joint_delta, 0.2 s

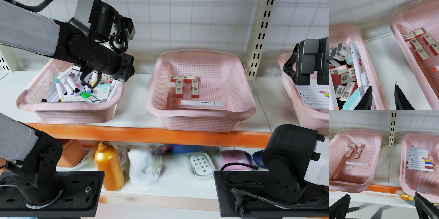R joints 55 8 53 -91 42 36, 108 -271 234, 84 3 -54, 3 -100 -1, 92. L joints -27 64 29 -4 -5 3, 303 100 124, 74 -25 -62, -39 -91 -9, 30. Camera -246 -16 425, 78 2 -62, 1 -100 -2

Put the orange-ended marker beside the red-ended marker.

R500500500500500500501 L570481507476445355501
